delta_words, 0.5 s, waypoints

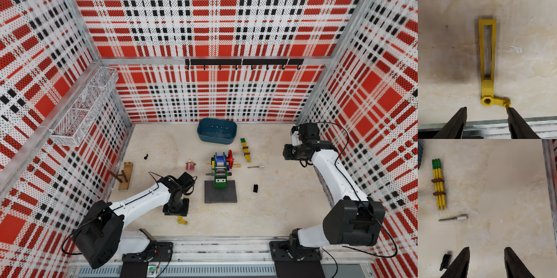R 375 700 492, 1 85 52, 100 2 -5, 39. L -136 843 269, 0 100 -2, 100 0 -8, 47. Camera 895, 0 77 64, 100 0 0

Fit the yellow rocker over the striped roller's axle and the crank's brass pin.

R right 0 open 1 L right 2 down 34 away 6 tipaway 1 tipright 1 open 1
